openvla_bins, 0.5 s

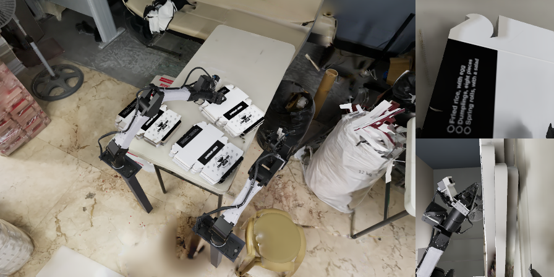R 283 -29 1395, -61 -63 48, 1 59 80, 51. L 65 -247 1525, 66 -3 75, 70 41 -59, 92. Camera 1178, -1 -55 -83

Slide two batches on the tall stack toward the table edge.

129 128 129 128 128 128 141 143 142 118 128 128 129 255
